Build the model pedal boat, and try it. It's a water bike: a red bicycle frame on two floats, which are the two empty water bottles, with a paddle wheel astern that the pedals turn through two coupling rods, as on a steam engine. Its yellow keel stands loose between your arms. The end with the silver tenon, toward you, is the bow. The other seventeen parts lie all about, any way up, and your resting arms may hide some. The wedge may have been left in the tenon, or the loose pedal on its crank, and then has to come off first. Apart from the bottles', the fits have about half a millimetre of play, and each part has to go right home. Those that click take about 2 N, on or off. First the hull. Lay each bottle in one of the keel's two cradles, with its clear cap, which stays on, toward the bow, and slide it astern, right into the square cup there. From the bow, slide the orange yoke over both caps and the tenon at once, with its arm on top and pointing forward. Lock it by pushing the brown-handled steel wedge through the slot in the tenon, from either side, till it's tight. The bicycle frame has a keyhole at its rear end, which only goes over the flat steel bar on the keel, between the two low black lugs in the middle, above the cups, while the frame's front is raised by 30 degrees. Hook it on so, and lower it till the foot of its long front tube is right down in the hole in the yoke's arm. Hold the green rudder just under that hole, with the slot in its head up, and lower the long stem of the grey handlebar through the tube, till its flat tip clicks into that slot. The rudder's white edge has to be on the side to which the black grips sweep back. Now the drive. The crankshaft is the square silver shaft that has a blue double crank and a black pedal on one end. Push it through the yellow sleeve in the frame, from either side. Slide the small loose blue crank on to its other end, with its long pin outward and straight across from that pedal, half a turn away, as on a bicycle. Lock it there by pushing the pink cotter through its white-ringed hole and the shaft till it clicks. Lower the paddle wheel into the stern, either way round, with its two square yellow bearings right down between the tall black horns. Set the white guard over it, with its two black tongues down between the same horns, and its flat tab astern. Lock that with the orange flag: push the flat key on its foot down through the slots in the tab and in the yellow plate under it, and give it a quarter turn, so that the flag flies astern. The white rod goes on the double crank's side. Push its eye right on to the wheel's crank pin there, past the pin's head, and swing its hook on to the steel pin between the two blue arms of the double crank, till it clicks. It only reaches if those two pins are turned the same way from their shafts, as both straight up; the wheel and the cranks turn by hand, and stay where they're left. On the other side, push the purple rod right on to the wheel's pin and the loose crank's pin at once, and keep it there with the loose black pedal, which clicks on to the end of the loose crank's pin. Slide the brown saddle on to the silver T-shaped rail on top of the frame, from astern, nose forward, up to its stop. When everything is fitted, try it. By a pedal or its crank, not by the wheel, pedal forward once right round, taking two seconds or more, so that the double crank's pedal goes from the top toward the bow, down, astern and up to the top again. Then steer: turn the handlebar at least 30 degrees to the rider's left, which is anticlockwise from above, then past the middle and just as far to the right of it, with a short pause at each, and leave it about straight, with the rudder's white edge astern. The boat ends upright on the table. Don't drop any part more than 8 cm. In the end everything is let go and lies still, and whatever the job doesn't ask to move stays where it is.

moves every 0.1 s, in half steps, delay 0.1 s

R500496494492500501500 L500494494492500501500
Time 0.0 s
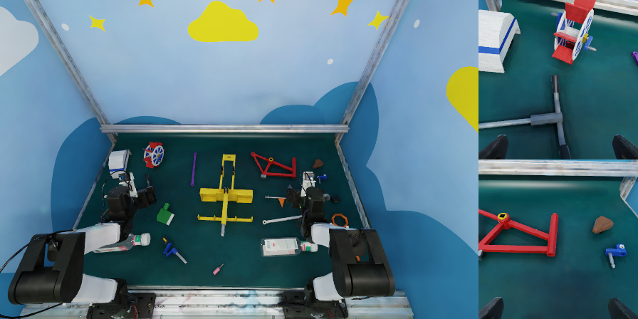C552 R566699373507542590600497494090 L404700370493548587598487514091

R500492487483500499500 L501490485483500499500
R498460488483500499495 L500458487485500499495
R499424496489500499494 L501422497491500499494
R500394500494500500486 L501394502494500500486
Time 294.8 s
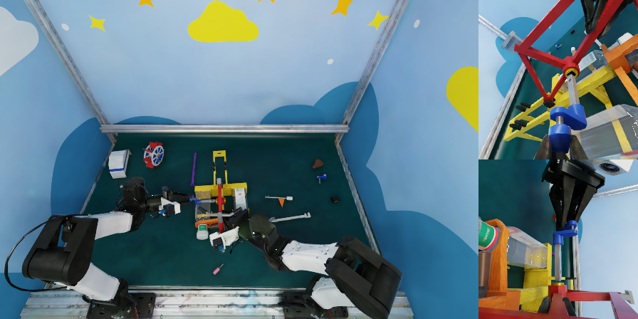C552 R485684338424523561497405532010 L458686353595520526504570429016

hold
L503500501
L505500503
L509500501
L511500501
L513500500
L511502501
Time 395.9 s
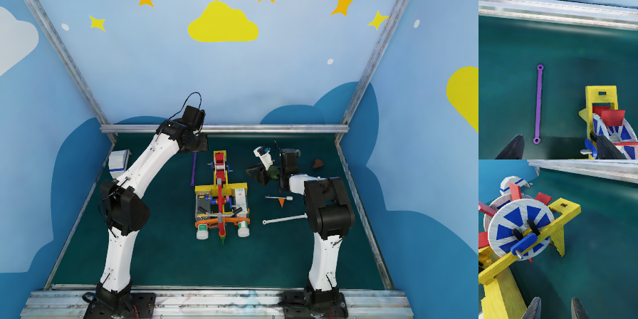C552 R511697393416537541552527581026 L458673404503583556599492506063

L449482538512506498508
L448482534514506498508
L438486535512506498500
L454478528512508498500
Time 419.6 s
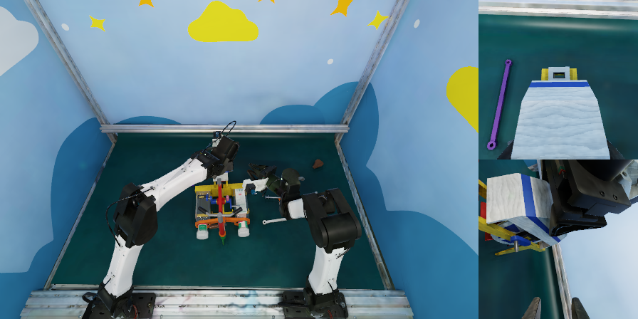C552 R511683386426508567518407532026 L482684396496570572600499506060

R519516540452512520500 L498502501498500501526
R525516544451516522500 L498500492496500501517
R529520545449518523500 L498498486
R530522541447520524500 L498492480
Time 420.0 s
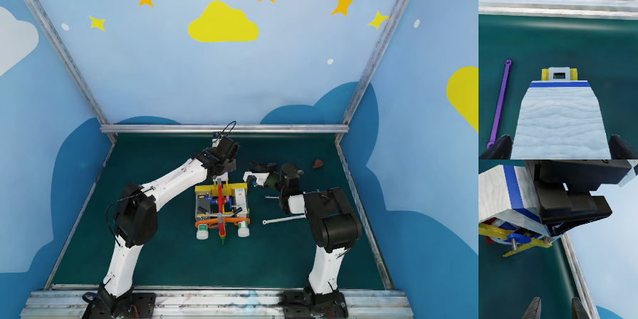C552 R513684390428515567528417549026 L482684396496569572600499506085

R530526541445520524500 L496486476
R531526538445522524500 L499476471
R533528536445522524500 L505472465496502499500
R533530531443522525500 L512466465490510495500
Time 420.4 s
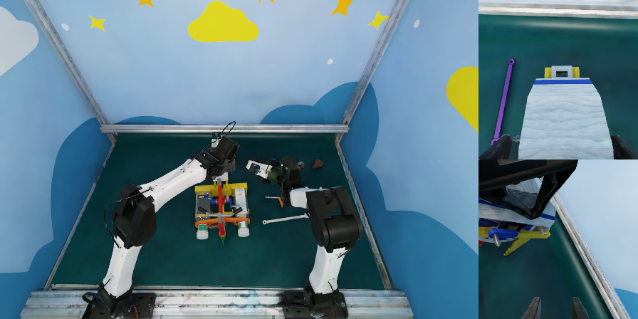C552 R516685396431523569541434563026 L481683395496569572600500506085

R535530529443522525500 L517464467486516490500
R535530529443524525500 L515452489483522480493
R533530525445524524500 L520438510482528472493
R532532521446524522500 L515416527487532466485
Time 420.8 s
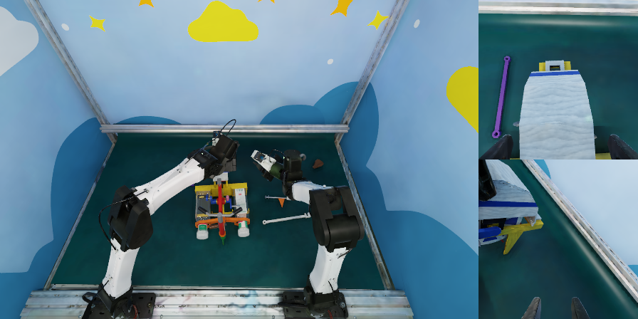C552 R520686399435532569554455571026 L483678392503572569600496501081

R531532517450524521500 L507414534489532466488
R528530516457520516500 L511442522489532472494
R528526514459520517500 L516452518489538472489
R530524513459522517500 L517462520491542471489
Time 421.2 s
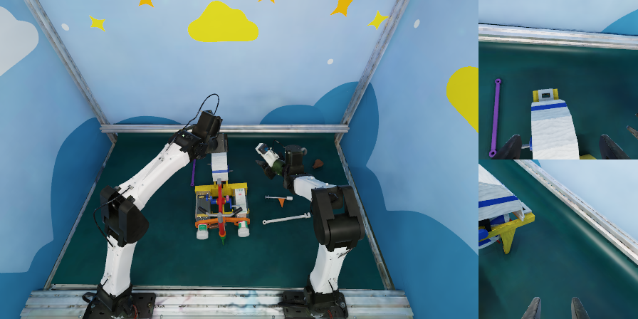C552 R523688401438540568564475573026 L480661400520569570597479492065

R527522512463520516500 L517472520489540474494
R529520512461522517500 L507482534495544472488
R532518513457524518500 L503492541496550470488
R535518510456526519500 L497526543495552472483
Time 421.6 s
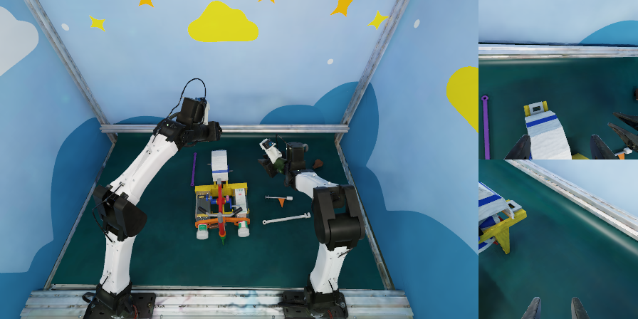C552 R525689402441546566572492569026 L478653406538564566592467478049

R534518508456528519500 L496544546497550472489
R528522503461524517500 L504550532496546476494
R526522502463522516500 L511564522494544477500
R528518503465522516500 L509578516493542479500
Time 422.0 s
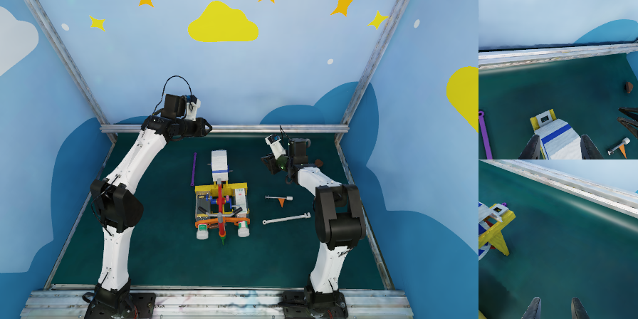C552 R529689403444552564579510560026 L470658414553561559584458466035

R529514505464522514500 L505588515493540479500
R528512503466522513500 L495594512491536480500
R527514500466522513500 L488592508491532478500
R527516498466522513500 L484590503491530478500
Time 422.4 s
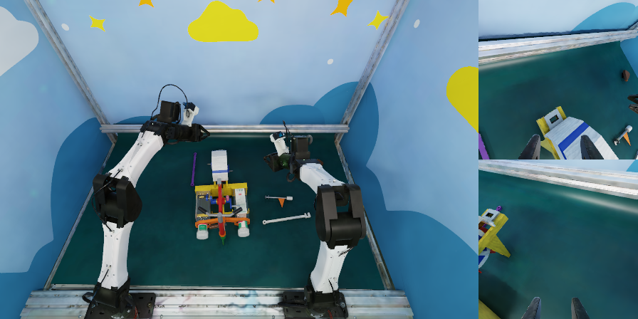C552 R532689403446557562583523550026 L466671417563560549577452459035

R523516499472518511500 L496568499493526479500
R523512499474518511500 L494566496493524479500
R525512498474520511500 L491570490493524477500
R527512498470522512500 L483582487491524478500
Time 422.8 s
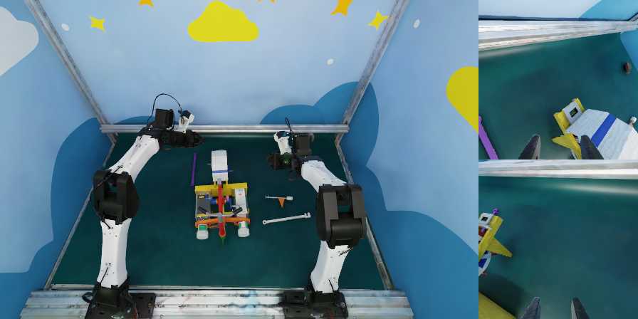C552 R534690402448562559585533540026 L461681418569558543572446456035

R523510501476518510500 L486570490489520480500
R527510498472522511500 L497550490491516484500
R529512493464526514500 L513524489494514487500
R534510489459530516500 L519512487496514489500
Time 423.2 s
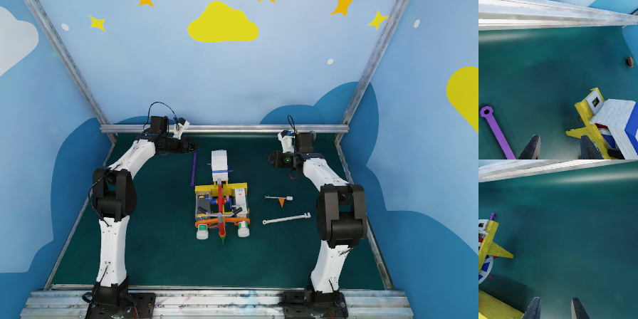C552 R536689401450565557587542528026 L455690419572556540569442457035

R536508486455534517500 L519512487494514489500
R536510480453536517500 L519514487494512489500
R534514476451538518500 L519514487494512487500
R535516472451538518500 L519514487492512488500
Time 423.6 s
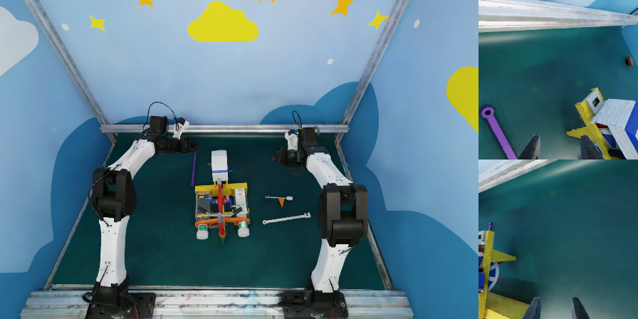C552 R540687400453571553585552506026 L455690419573556540569442456035

R534516470451538518500 L517514488492510490500
R534514468452538515500 L512510492496508493500
R533512466452540515500 L508496493498506494500
R533512464452540515505 L505486496
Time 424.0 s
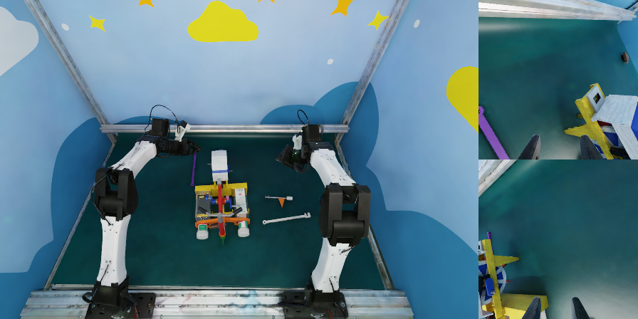C552 R544687396456577547580557481026 L457693417576554535565438456035

R532512462452540515505 L504488499
R531512460450542514500 L500492500
R531514458450542514500
R530514457452542514500
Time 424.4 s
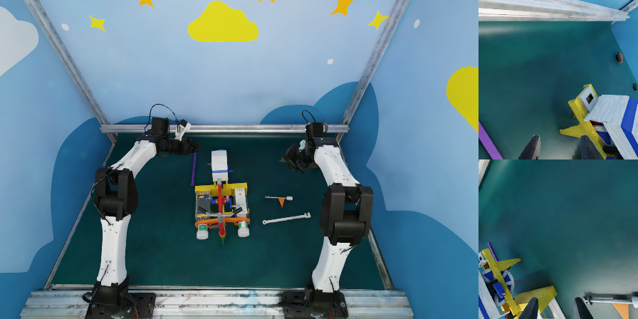C552 R547686392459582540569557455031 L457691417578553534563437454035

R531514454451542512500
R529514453451542512500
R528514455451542512500
R526516451451544510500
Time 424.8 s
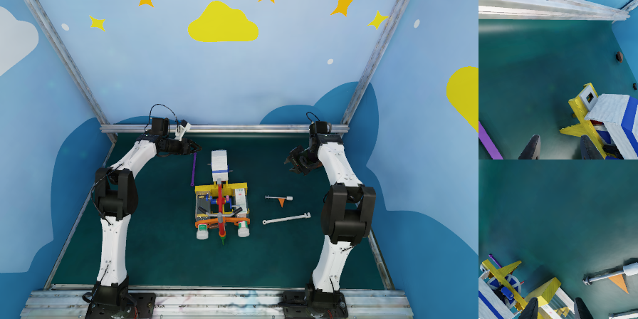C552 R551685387461586532555550433031 L457692417578553534563437455035

R528520449451546510500
R528522449451546510500
R526524451451548510500
R528536457452548507500
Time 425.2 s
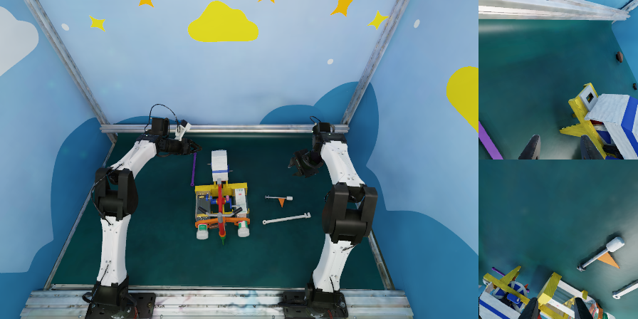C552 R554686381462590524536538415031 L457692417578553534563437455035

R527546462454548507500
R526568462456546506500
R525584460458542505500
R520578464465532503500
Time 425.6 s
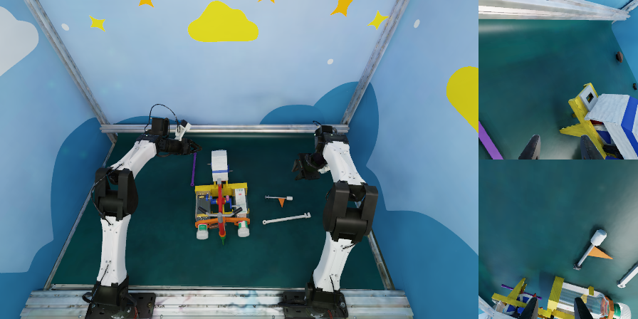C552 R557690378464592517515524404031 L457692417578553534563437455035

R517572467470526504500
R515562470473522502500
R515560468473520502500
R511552469475514502500
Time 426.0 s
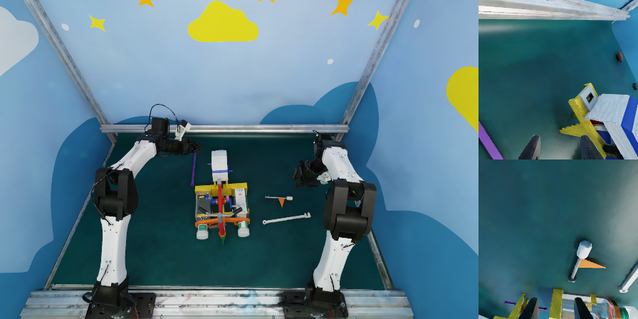C552 R558699375464593513503514401031 L457692417578553534563437455035

R507548470477510501500
R505542469480506502500
R502542466480506502500
R502542466480504502500
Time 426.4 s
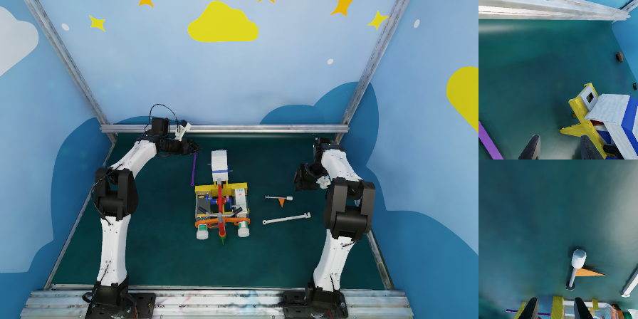C552 R559703374465593510498510401031 L457692417578553534563437455035

R500542466480504502500
R500540468480504502500
R500540466480504502500
R498536469480502502500
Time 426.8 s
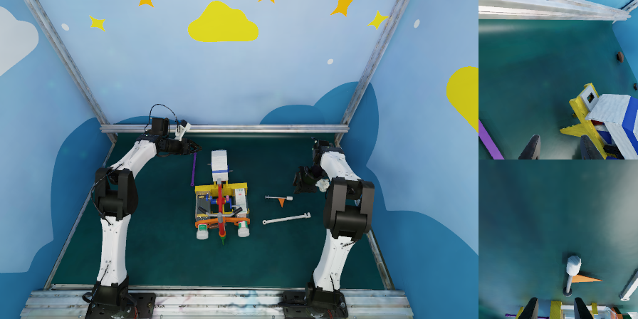C552 R558705373464593509496508400031 L457692417577553534563437455035

R498530469482502502500
R500526473484500501500
R501524472484500501500
R501522472484500501500
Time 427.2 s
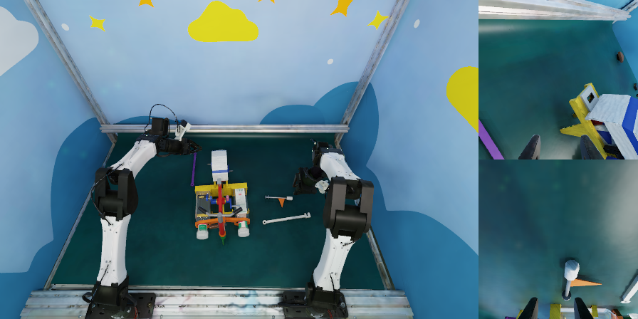C552 R558707372464593508496507400031 L457692417577553534563437455035

R501522472484500501500
R500520473485500501500
R499512477488500502500
R499504485492500501500
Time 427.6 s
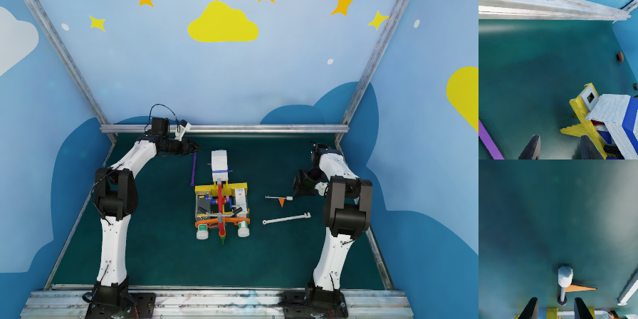C552 R558709370464593504495502400031 L457692417577553534563437455035

R500500494
hold
R501496502
R501496504
